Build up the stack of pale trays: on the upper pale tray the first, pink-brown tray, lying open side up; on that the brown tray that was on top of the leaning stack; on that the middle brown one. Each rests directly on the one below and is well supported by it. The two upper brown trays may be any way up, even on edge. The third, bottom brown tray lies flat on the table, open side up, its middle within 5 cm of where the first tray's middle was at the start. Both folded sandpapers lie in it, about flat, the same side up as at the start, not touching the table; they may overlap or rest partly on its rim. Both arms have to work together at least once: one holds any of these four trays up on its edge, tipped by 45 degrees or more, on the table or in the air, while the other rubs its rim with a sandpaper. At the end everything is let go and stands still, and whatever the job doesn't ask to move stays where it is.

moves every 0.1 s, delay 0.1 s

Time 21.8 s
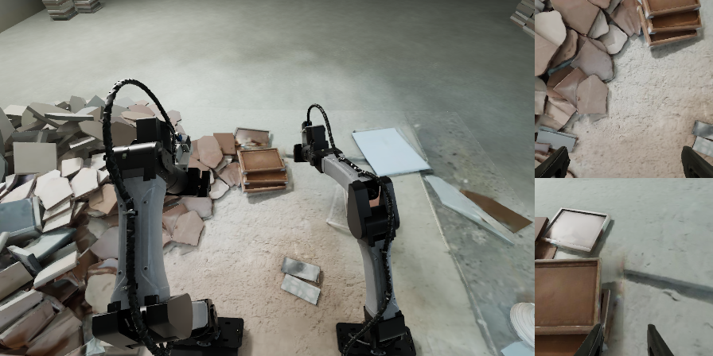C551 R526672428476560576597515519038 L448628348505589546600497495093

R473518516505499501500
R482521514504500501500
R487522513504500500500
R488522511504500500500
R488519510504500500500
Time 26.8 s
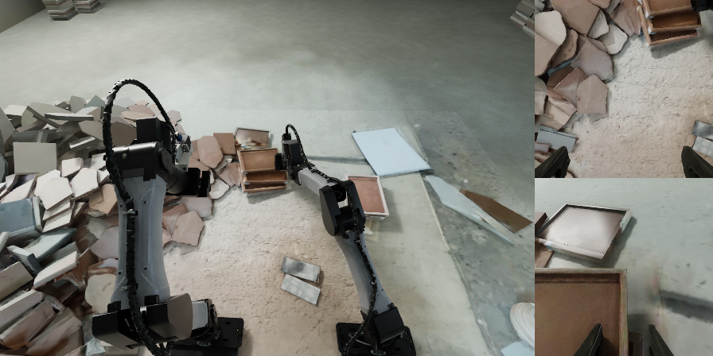C551 R510693440474552582597514522038 L448628348505589546600497495093

R499514498
R499514497
R499514497
R500513497
R500513496
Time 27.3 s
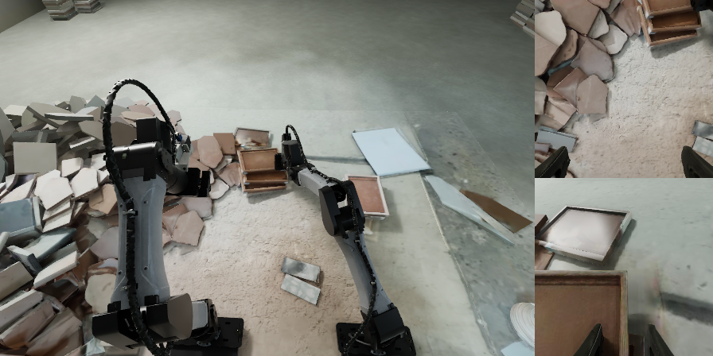C551 R510693440474550582597514522038 L448628348505589546600497495093

R500513496
R501513496497500499500
R501513495497500498500
R501513495497500498500
R501513495496500498500
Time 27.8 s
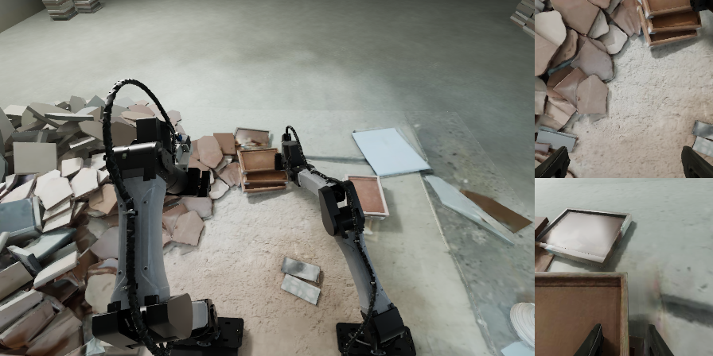C551 R510693441474549583597514522038 L448628348505589546600497495093

R501512495496500498500
R501512495496500498500
R501508495496500498461
R501503495496500499461
R503503496496500498484
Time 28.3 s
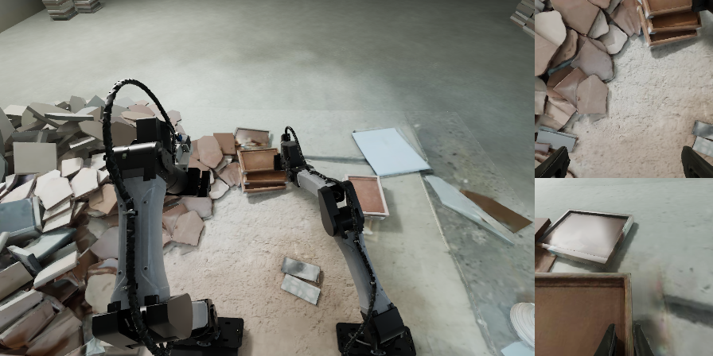C551 R509693441474548584597514522012 L448628348505589546600497495093

R504503496496500499492
R503498497498499499492
R503492498500499500492
R502486500501499501492
R502479501503500501492
R502470501
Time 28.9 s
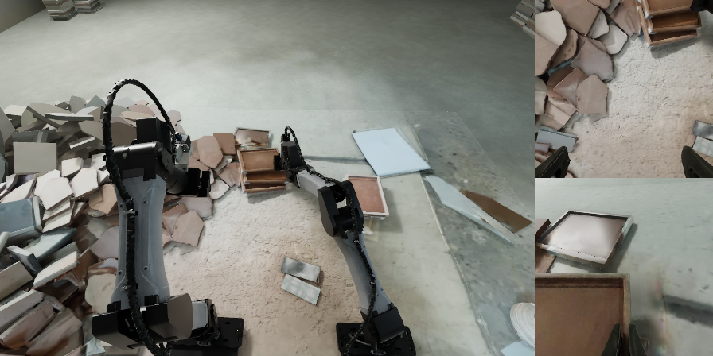C551 R509693441474548584597514521008 L448628348505589546600497495093

R502460502
R502451501
R502441500501499501492
R502442500
R501443502504499501492
R501442504507499502492
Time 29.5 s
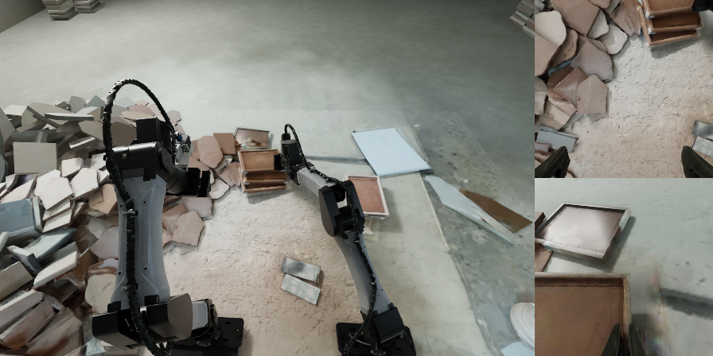C551 R510693439476553581597513520008 L448628348505589546600497495093

R500442506508499502492
R500442506509499502492
R500442506509499502492
R499443507510498503492
R498444509511498503492
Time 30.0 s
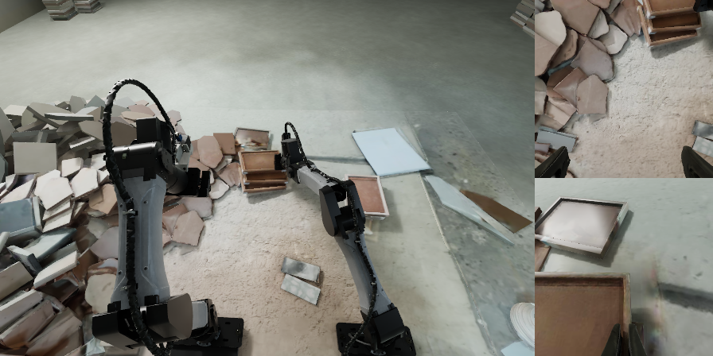C551 R511693438477557579597513519008 L448628348505589546600497495093

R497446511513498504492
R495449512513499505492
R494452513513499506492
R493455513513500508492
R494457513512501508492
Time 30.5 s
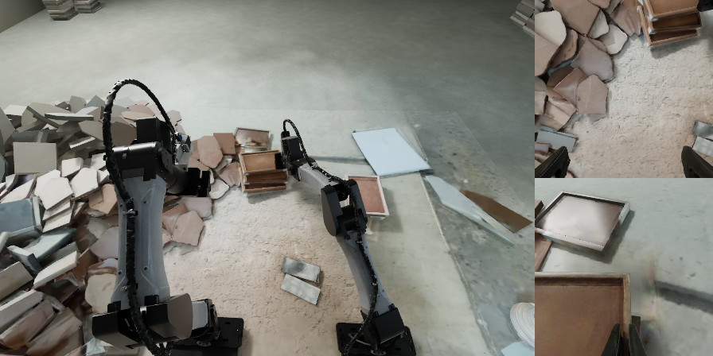C551 R511690437478559578597508522008 L448628348505589546600497495093

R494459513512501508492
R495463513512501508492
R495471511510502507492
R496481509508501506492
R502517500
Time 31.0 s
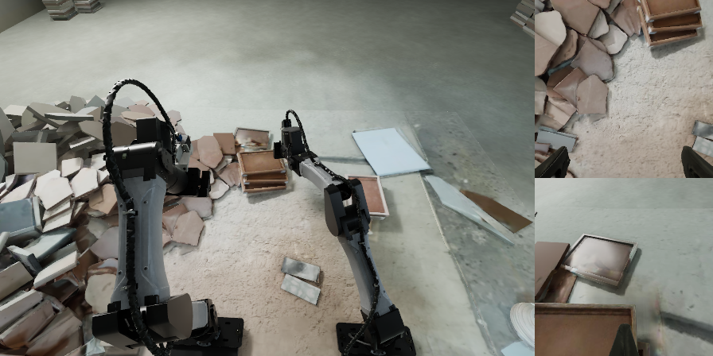C551 R508668441471540587596516524000 L448628348505589546600497495093

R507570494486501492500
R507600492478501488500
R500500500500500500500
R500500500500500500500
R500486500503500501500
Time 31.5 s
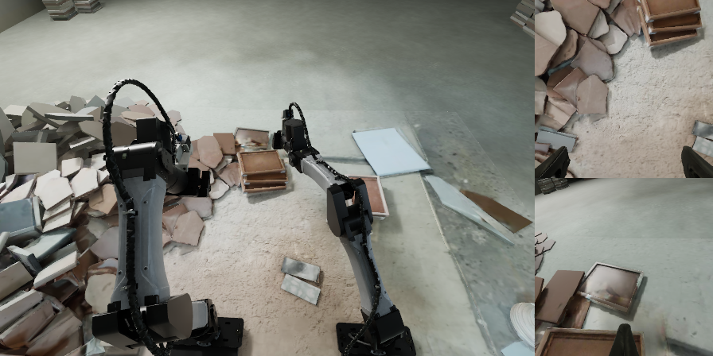C551 R507660443470532590595519526000 L448628348505589546600497495093

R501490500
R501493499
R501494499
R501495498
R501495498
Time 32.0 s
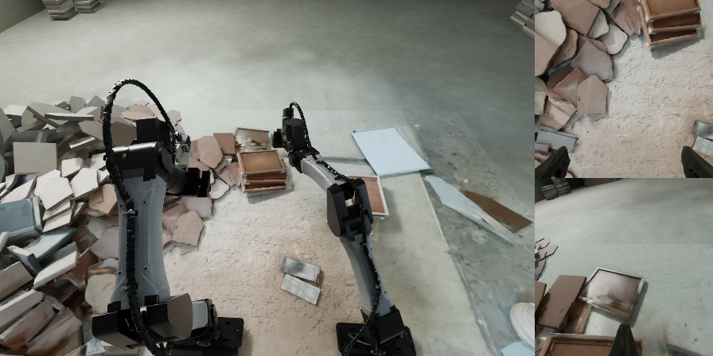C551 R507658443469529591595519526000 L448628348505589546600497495093

R501495498
R503508493496500498539
R506521488493500496539
R507535483490500495525
R507544482488500494500
R507546483488501494500
R507540485490501494500
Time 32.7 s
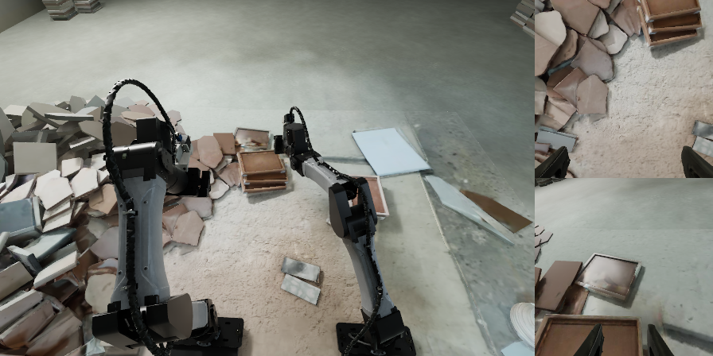C551 R509666438470538588595518524038 L448628348505589546600497495093

R506532487492501495500
R506519492495501496500
R505515493496501496500
R505514494496501496500
R505517493495501496500
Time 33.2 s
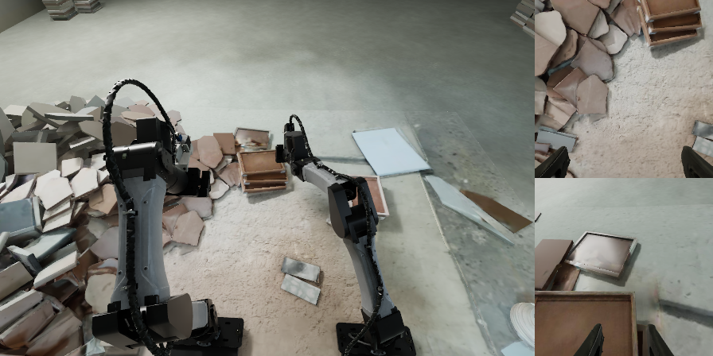C551 R510675435472545585596517523038 L448628348505589546600497495093

R506518493495500495500
R506519492495500495500
R505518492495500496500
R505517493496500496500
R504515494496501496500
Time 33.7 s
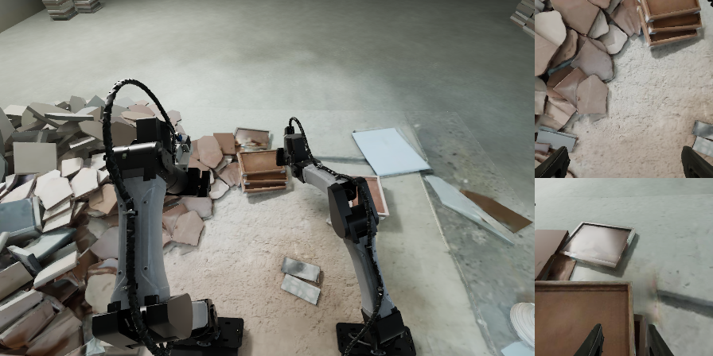C551 R511679433473549583596516522038 L448628348505589546600497495093

R504512495497501496500
R503509496498500497500
R504509496498500497500
R504509497498500497500
R503507497498500497500
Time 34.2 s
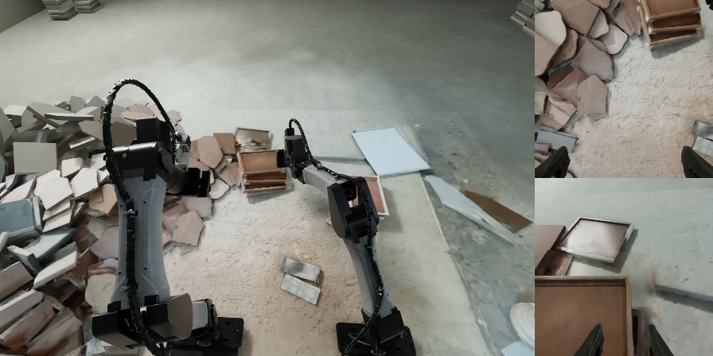C551 R512680432474550582596515522038 L448628348505589546600497495093

R502506497498500497500
R502506497
R502506498
R502504499
R501502499
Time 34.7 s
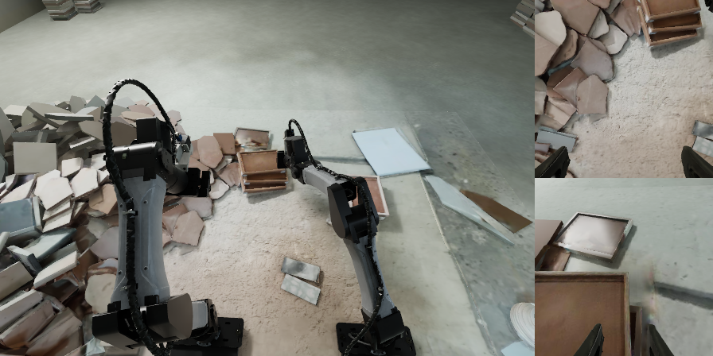C551 R512682432474552581597513522038 L448628348505589546600497495093

hold
hold
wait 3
R499504505
R498509509501500501500
R496513513
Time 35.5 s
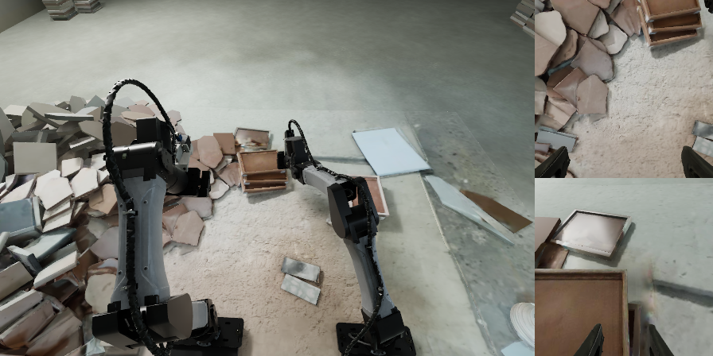C551 R512682431475553581597513521038 L448628348505589546600497495093

R495519516
R494531516499499501500
R495543512497499501500
R494546508496499501500
R495541505497499501500
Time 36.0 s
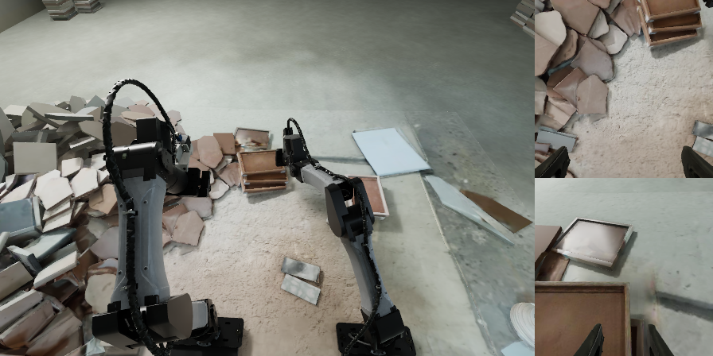C551 R511683435475551582597513522038 L448628348505589546600497495093

R495533505
R495524505
R495524505
R495528504
R495531503
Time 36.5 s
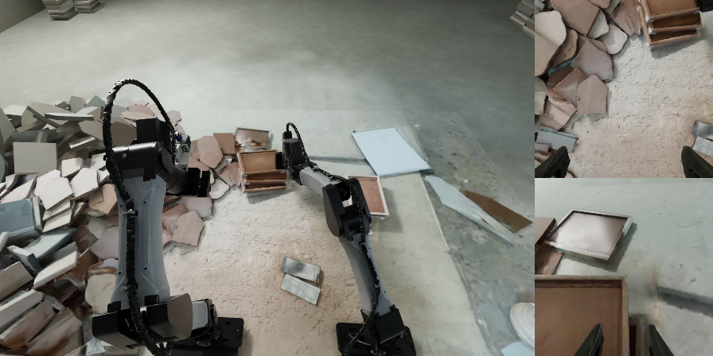C551 R511687436475551582597513522038 L448628348505589546600497495093

R495533502
R495532502
R496529502
R497528502
R497527501
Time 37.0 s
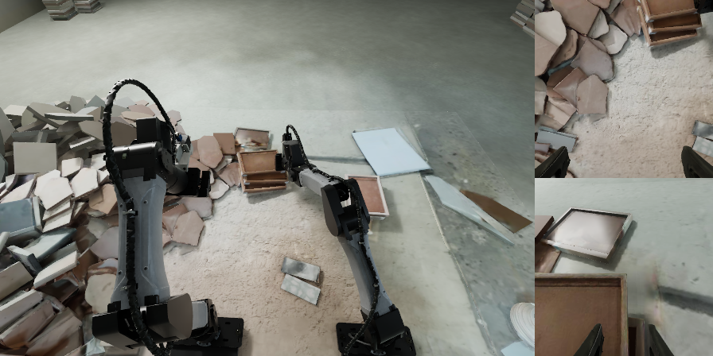C551 R511690437475550583597513522038 L448628348505589546600497495093

R497526501
R497526501
R497527501
R497524500
R498514500
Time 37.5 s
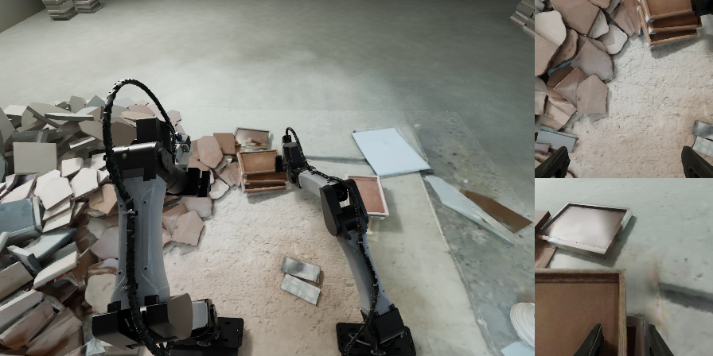C551 R510693437474550583597513522038 L448628348505589546600497495093

R499512498
R500512497496500500500
R500512497496500499500
R501512496496500499500
R501511496496500498500
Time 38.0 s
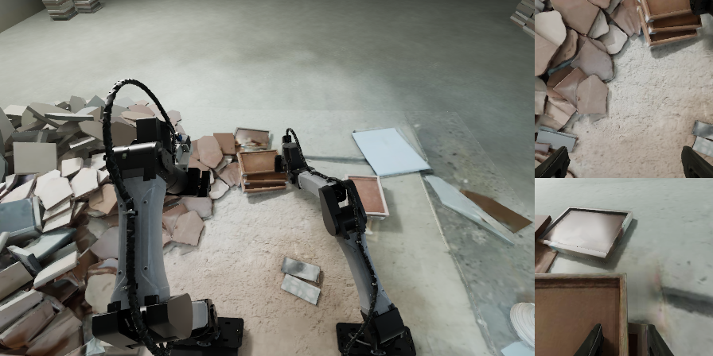C551 R510693438474549583596515522038 L448628348505589546600497495093

R502511495496500498500
R501511495496500498500
R502508496497500498461
R502505496497500498461
R504505496497501498484
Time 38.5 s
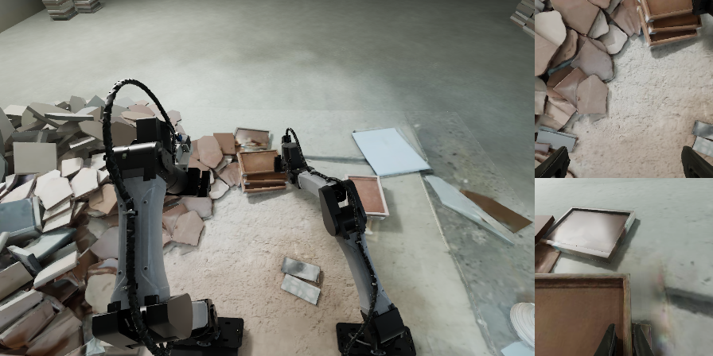C551 R509693438473548583596516522012 L448628348505589546600497495093

R503505496497501498492
R503505496497500498492
R503505496497500498492
R503503496497500498492
R503501496497501498492
R502496497499501499492
R502491499500500499492
R501486500502500500492
R501480502503500500492
R500474502503500500492
R500469502
R500469502503500500492
R501470502504500500492
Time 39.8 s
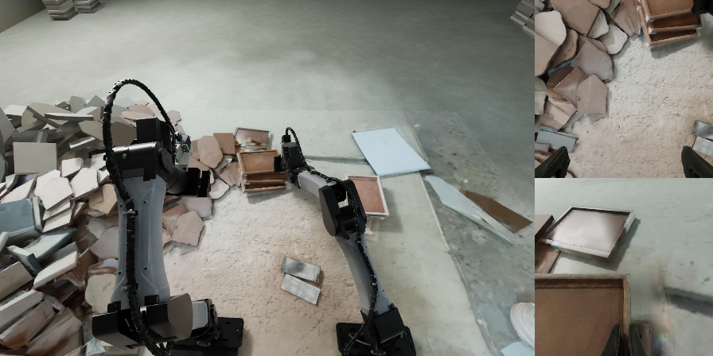C551 R509693438473549583596515522008 L448628348505589546600497495093

R501470503505500500492
R500470503505500501492
R500470502505500501492
R500470502505500500492
R500471502504500500492
R500471503505500501492
R499472505506500502492
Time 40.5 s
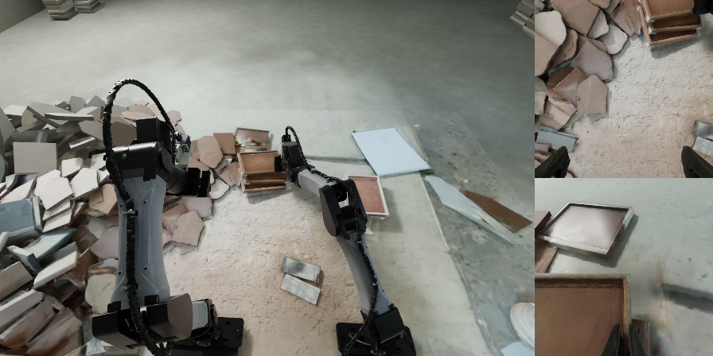C551 R510693437474552581597514521008 L448628348505589546600497495093

R498472506507500502492
R497473507508500503492
R497473507508500503492
R497474508508500503492
R496474508508500503492
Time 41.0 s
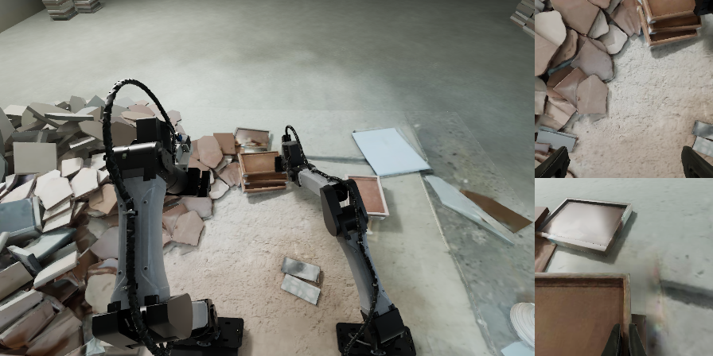C551 R510692436475554581597513521008 L448628348505589546600497495093

R496475508508500504492
R497476508507500504492
R497477508507500504492
R496478507507500504492
R496478507506500504492
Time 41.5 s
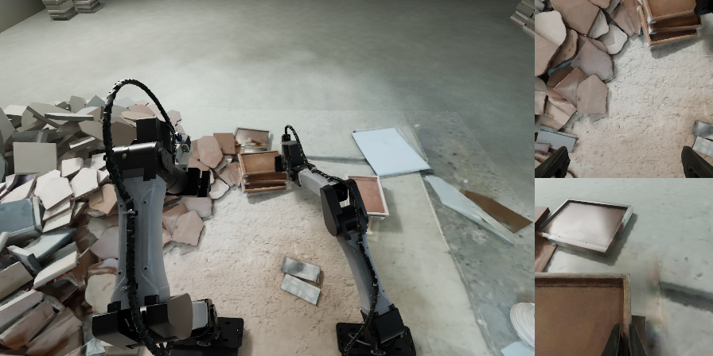C551 R510692437475553581597512522008 L448628348505589546600497495093

R497480507506501504492
R497481506505501504492
R497483505504501504492
R498487504503501503492
R499490503502501503492
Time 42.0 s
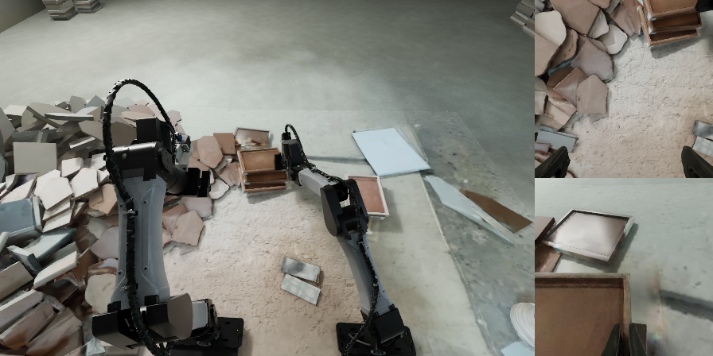C551 R510689438474549583597513523008 L448628348505589546600497495093

R499495502
R500497501
hold
hold
hold
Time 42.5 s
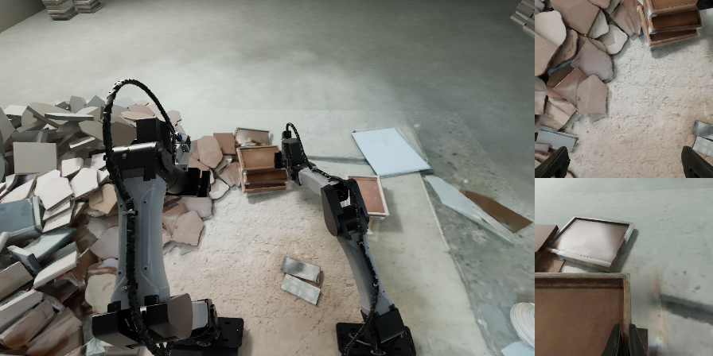C551 R510687438474548584597514522008 L448628348505589546600497495093

hold
hold
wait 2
R507488494499503499492
R514476489499507499492
R525476479498514499492
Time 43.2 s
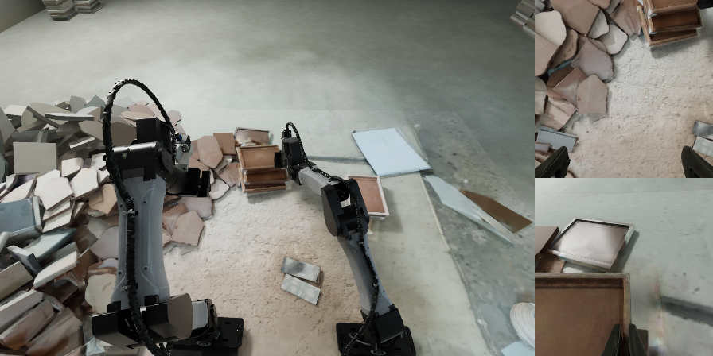C551 R510685438474547584597515521008 L448628348505589546600497495093

R535484472497520499492
R531502476496517499492
R532518476495519498492
R534529473494522497492
R531533474493519496492
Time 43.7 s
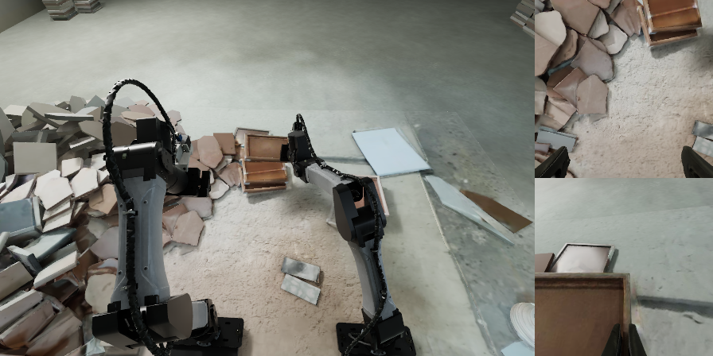C551 R519671431488545589598517505008 L448628348505589546600497495093

R534527472494522496492
R537517471496524497492
R531512476497520498492
R534510473497522497492
R538512470496525497492
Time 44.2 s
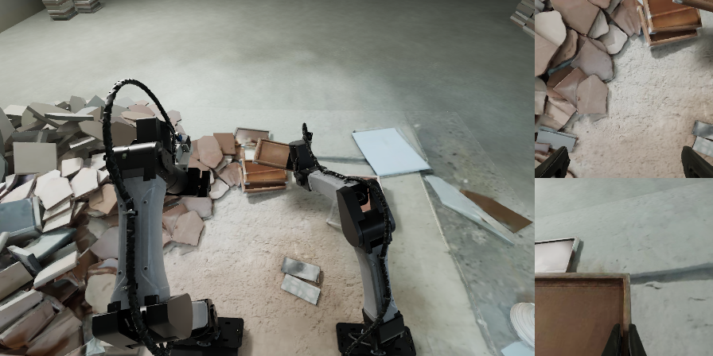C551 R530674423508548587597515482008 L448628348505589546600497495093

R533519472495521496492
R537524468493524495492
R540527465492526494492
R534528468491522494492
R538526465491524493492
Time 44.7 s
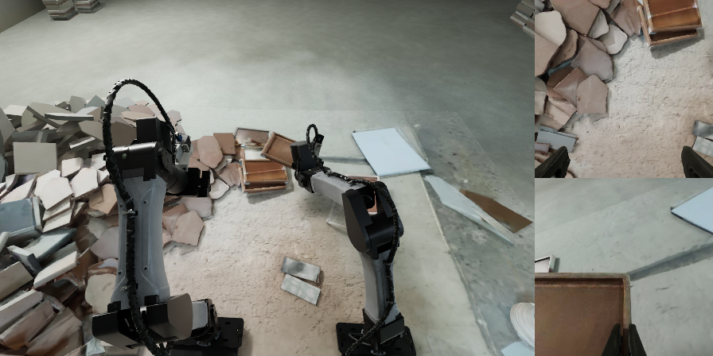C551 R539671416527548584590518461008 L448628348505589546600497495093

R542524461491526493492
R548523455491530493492
R553522451490533492492
R555522450490534491492
R555522449489533490492
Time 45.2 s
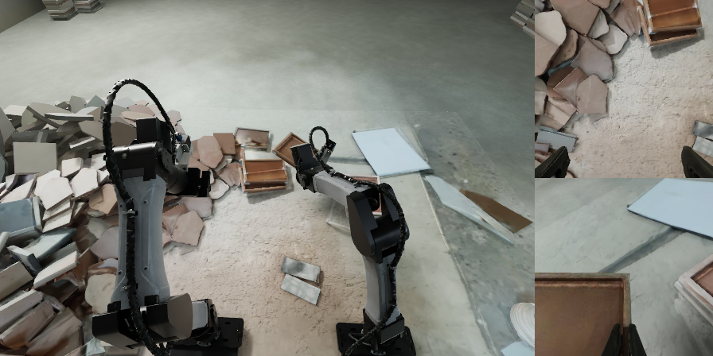C551 R549671407545552573576520439008 L448628348505589546600497495093

R554519451489532489492
R555513452490532488492
R555507454491531487492
R555507454490530485492
R554509451488529484492
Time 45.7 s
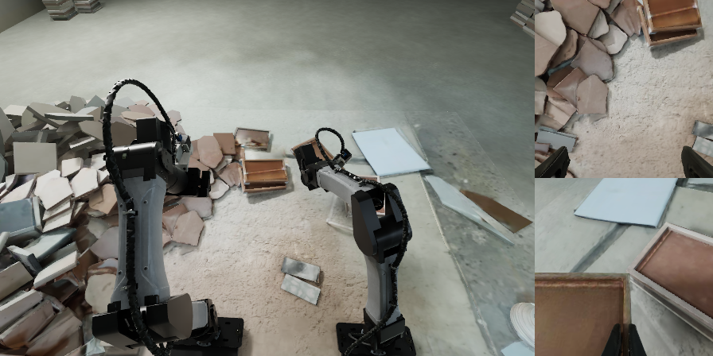C551 R560673397561558554553521418008 L448628348505589546600497495093

R554512448486528483492
R555514445483528481492
R557516443481528480492
R559518442479528479492
R559520440477527479492
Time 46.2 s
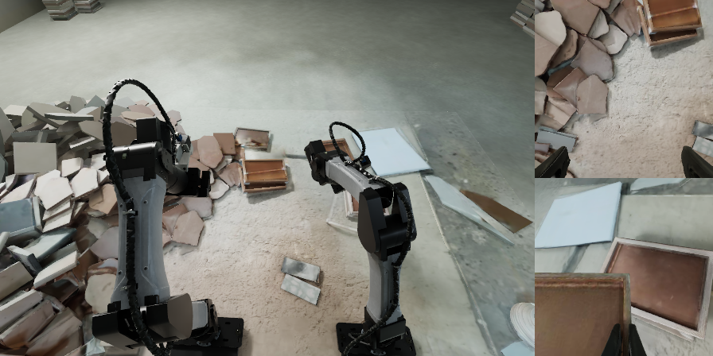C551 R573670387570562534523525406008 L448628348505589546600497495093

R548520448476519478492
R538518455475512478492
R533524459475508479492
R532529460474507479492
R533535459473507480492
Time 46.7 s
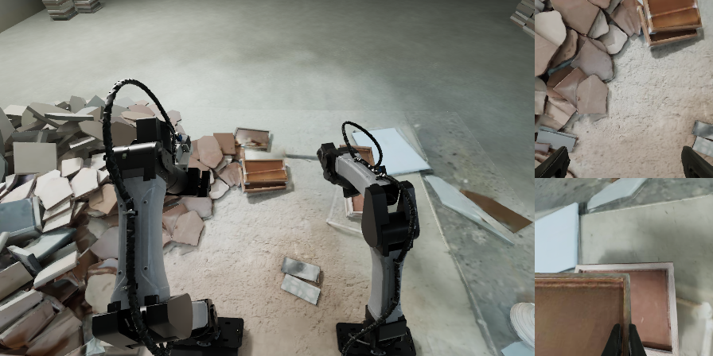C551 R583673379575564516499526403008 L448628348505589546600497495093

R532536458471506480492
R529536460470504480492
R524534463471501480492
R520531465471499481492
R519529465471498481492
